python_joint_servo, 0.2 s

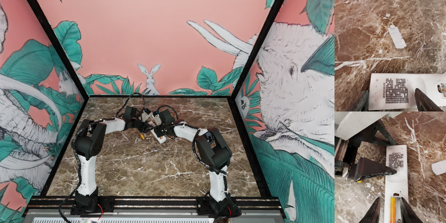R joints 35 113 77 -16 -9 4, 397 8 66, 39 48 -79, 60 -78 -17, 31. L joints -22 123 76 -4 30 18, 460 64 26, 36 -65 -67, -77 -61 17, 67. Camera -119 -57 880, 63 0 -77, 1 -100 0
right.servo_j([0.615, 1.972, 1.342, -0.282, -0.160, 0.065])
right.gripper.move(0.031)
left.servo_j([-0.382, 2.142, 1.318, -0.062, 0.522, 0.323])
left.gripper.move(0.067)

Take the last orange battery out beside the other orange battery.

right.servo_j([0.600, 1.972, 1.312, -0.251, -0.196, 0.093])
right.gripper.move(0.030)
left.gripper.move(0.066)
